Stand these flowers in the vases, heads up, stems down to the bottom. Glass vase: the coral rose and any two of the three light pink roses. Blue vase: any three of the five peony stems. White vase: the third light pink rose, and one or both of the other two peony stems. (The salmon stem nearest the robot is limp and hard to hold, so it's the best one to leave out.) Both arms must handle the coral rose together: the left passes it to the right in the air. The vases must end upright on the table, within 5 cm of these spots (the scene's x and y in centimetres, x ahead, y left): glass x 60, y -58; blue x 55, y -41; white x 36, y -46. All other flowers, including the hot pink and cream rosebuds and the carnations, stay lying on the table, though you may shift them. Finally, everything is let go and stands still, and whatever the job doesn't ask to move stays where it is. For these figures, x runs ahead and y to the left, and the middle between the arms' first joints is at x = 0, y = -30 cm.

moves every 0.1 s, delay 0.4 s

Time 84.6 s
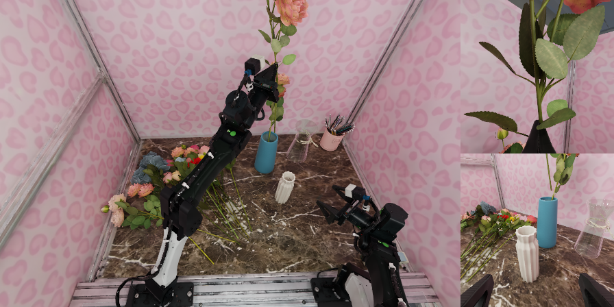C551 R582667340436510576577501564091 L533577398551451571578492438000

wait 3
L495506499501499500500
L490511499502498501500
L487515498503498501500
L480503493507498499500
L479492494508498497500
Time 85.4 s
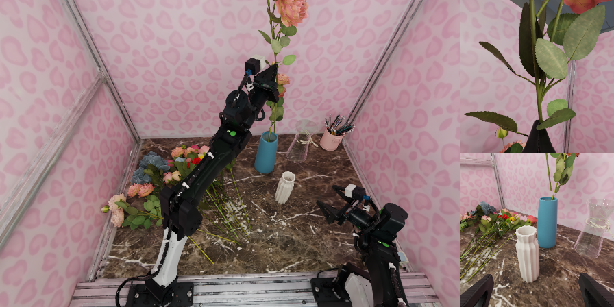C551 R582667340436510576577501564091 L533579398551452571578493438000

L482488496507499495500
L488494499505500495500
L493506503502500496500
L496519506499501497500
L498527509498501497500
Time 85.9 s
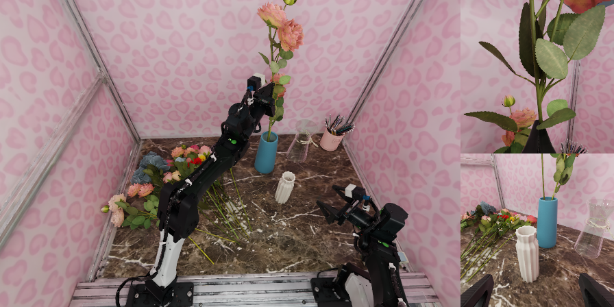C551 R582667340436510576577501564091 L534596403553461575580494440000

L498523509498501497500
L500527510497501497500
L501532512496501497500
L500530511496500498500
L501535512495500498500
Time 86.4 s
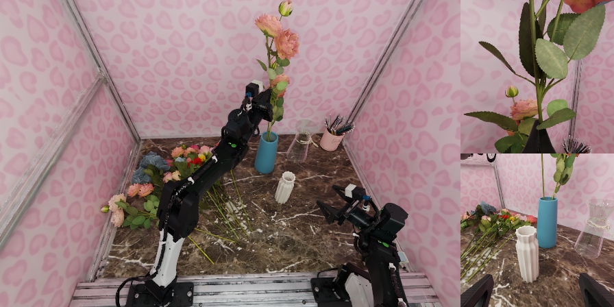C551 R582667340436510576577501564091 L534603405553461575580494440000

L500536512495500498500
L499531511496500497500
L499529511496500497500
L498524510497500497500
L497519509497500497500
